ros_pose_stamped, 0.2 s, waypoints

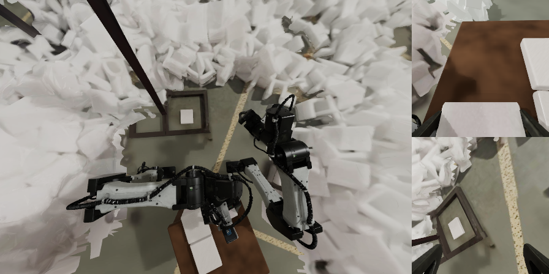R 225 -229 274, 64 10 -76, -49 -71 -51, 93. L -139 -77 311, -79 -34 -52, -37 93 -5, 85. Camera 74 -6 772, 17 -5 -98, -8 -100 4
right_pose: {position: {x: 0.2248, y: -0.2286, z: 0.2737}, orientation: {x: -0.874, y: 0.339, z: -0.301, w: 0.172}}
right_gripper: {position: 0.0933}
left_pose: {position: {x: -0.1386, y: -0.0770, z: 0.3112}, orientation: {x: 0.152, y: -0.858, z: 0.112, w: 0.479}}
left_gripper: {position: 0.0851}

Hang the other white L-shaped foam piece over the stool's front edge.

right_pose: {position: {x: 0.2247, y: -0.2286, z: 0.2737}, orientation: {x: -0.874, y: 0.339, z: -0.301, w: 0.172}}
right_gripper: {position: 0.0940}
left_pose: {position: {x: -0.1486, y: -0.0829, z: 0.3084}, orientation: {x: 0.139, y: -0.855, z: 0.093, w: 0.490}}
left_gripper: {position: 0.0835}
